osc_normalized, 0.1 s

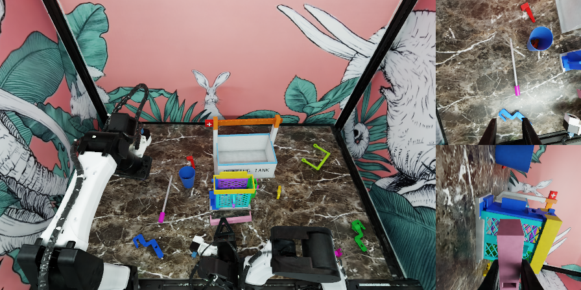R 199 15 74, 99 5 -12, 11 13 98, 22. L 286 271 251, 32 -8 -94, -21 -98 1, 26. Camera -136 48 887, 64 -1 -76, 0 -100 1

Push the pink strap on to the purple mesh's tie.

[0.006, -0.003, 0.000, 0.011, -0.008, 0.007, 0.84, 0.000, 0.000, 0.000, 0.000, 0.000, 0.000, 0.43]
